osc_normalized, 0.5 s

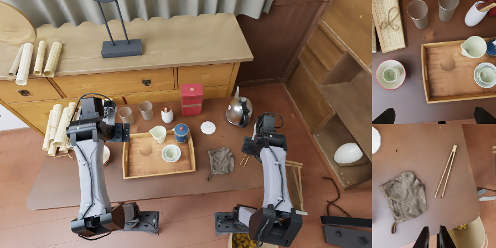R 267 -277 192, 33 -7 -94, -27 -96 -2, 14. L 275 280 307, 46 2 -89, 3 -100 0, 92. Camera -101 1 968, 54 1 -84, 1 -100 0

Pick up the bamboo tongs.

[0.023, -0.005, -0.345, 0.017, 0.056, -0.233, 0.72, 0.000, 0.000, 0.000, 0.000, 0.000, 0.000, -1.00]
